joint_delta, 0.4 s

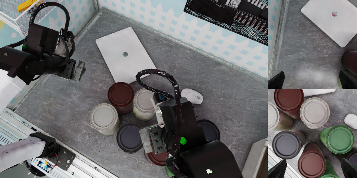R joints 48 93 100 -72 1 0, 251 -34 244, 28 30 -91, 73 -68 0, 98. L joints 9 72 70 -58 0 0, 303 351 201, 48 8 -87, 15 -99 -1, 99. Camera 135 5 762, 33 17 -93, 48 -88 2

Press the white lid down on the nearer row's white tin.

R501505506501500501502 L500500500500500500501
